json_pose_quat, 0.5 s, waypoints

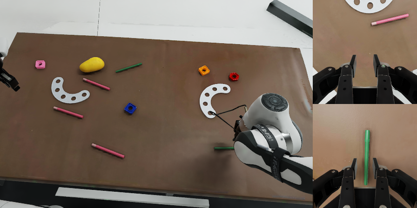R 337 -325 50, 0 -3 -100, -100 -10 0, 33. L 443 548 229, 0 -4 -100, -48 -88 3, 34. Camera 14 -5 929, 48 2 -87, 6 -100 1
{"right": {"position": [0.337, -0.325, 0.050], "rotation": [0.010, 0.741, -0.671, 0.010], "gripper": 0.033}, "left": {"position": [0.443, 0.548, 0.229], "rotation": [0.018, 0.969, -0.247, 0.003], "gripper": 0.034}}

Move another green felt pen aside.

{"right": {"position": [0.332, -0.313, 0.046], "rotation": [0.000, 0.734, -0.679, 0.001], "gripper": 0.034}, "left": {"position": [0.435, 0.557, 0.238], "rotation": [0.000, 0.973, -0.230, 0.001], "gripper": 0.033}}
